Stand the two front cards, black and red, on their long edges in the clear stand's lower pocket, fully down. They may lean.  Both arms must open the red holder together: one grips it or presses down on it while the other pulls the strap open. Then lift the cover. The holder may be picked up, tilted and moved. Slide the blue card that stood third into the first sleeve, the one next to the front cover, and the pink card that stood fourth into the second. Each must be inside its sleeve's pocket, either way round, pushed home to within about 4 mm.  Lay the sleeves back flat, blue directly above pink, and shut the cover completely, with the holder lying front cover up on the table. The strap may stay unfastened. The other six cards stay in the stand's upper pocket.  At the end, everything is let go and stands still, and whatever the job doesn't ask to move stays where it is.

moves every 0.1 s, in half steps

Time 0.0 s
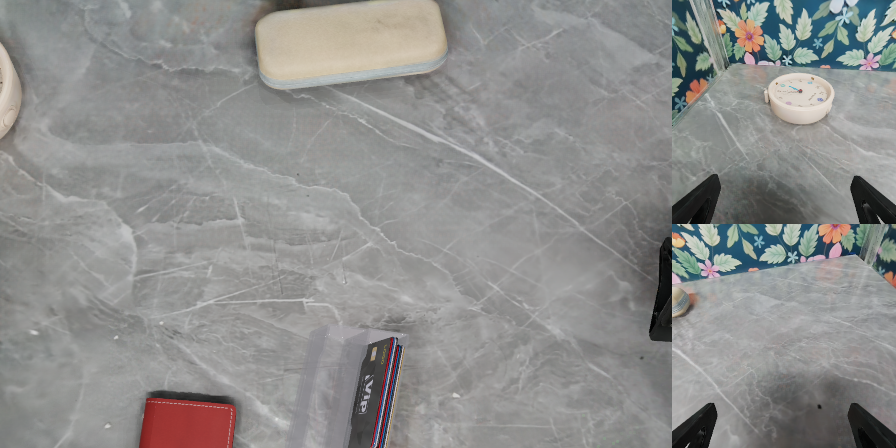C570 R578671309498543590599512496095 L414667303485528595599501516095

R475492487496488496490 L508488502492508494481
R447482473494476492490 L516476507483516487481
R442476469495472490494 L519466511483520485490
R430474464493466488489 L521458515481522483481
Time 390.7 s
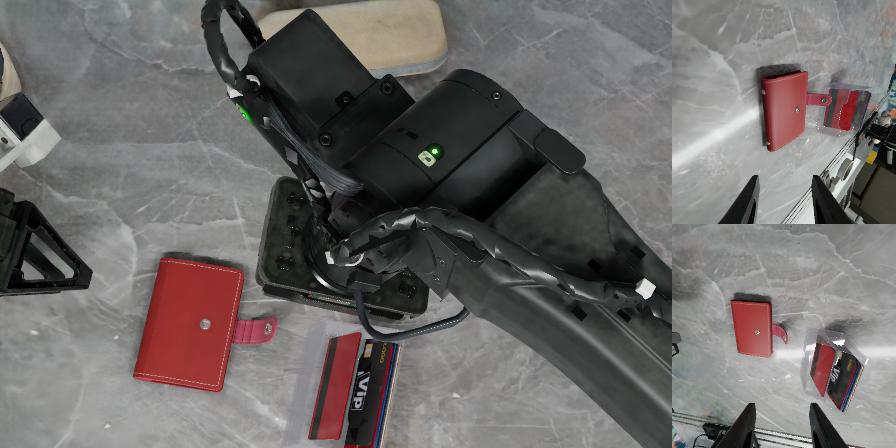C570 R496649295473596505595528487040 L451663300567573490572432486039

R500508502 L508442500511498491500
R500506502 L508456500507498490500
R500506502 L508478500502500492500
R498504502 L506498500
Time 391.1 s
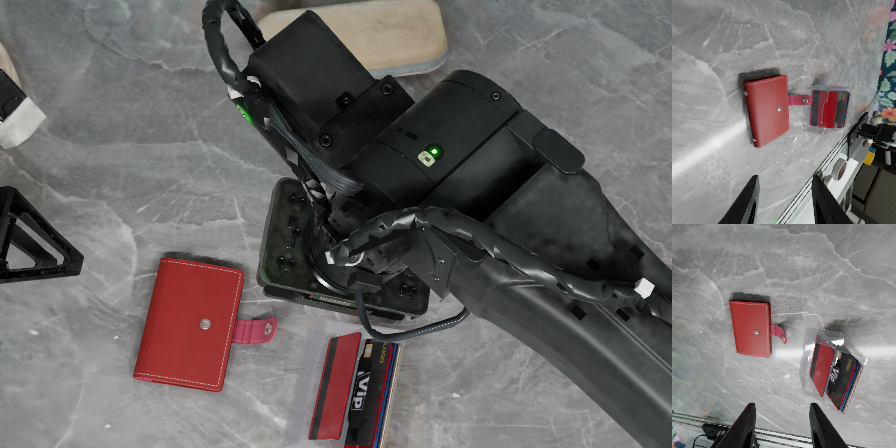C570 R496649295473596505595528487040 L452656300570571494569430483039

R498504502 L502508500
R498504502 L500510502
L500510502
L500510502
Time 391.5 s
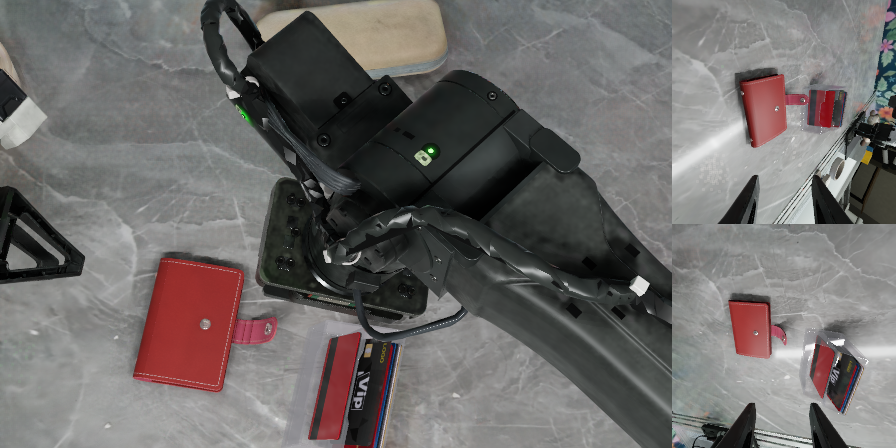C570 R496650295473596505595527486040 L452655300571570494569429483039

L500510502
L500510502
L498510502
L500508502
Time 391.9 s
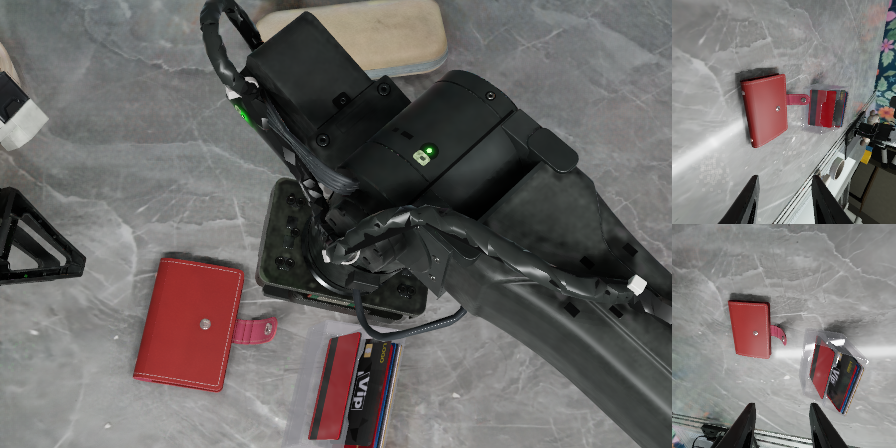C570 R496650295473596505595527486040 L452656300571570493569429484039

L500504502
hold
hold
hold
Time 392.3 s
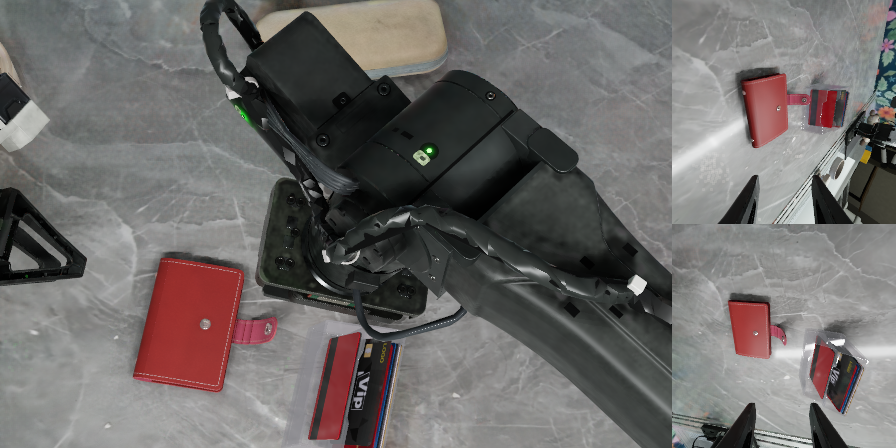C570 R496650295473596505595527486040 L452657300571570493569429484039

hold
hold
hold
hold
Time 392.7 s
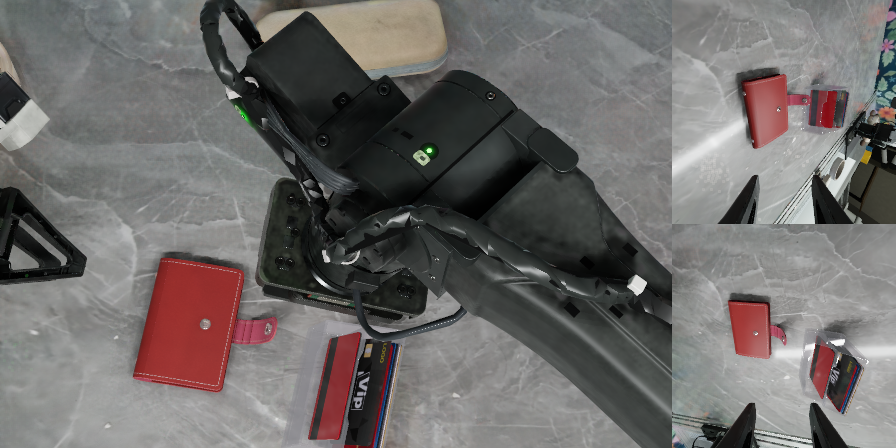C570 R496650295473596505595527486040 L452657300571570493569429484039

hold
hold
hold
hold
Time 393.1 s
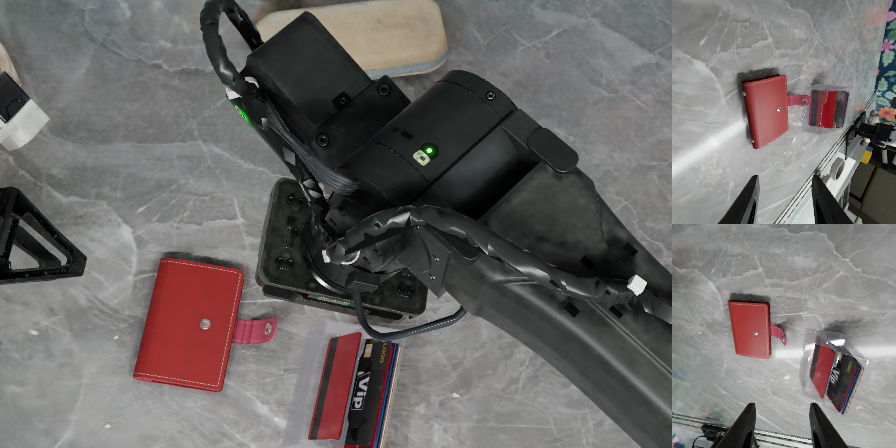C570 R496650295473596505595527486040 L452657300571570493569429484039

done
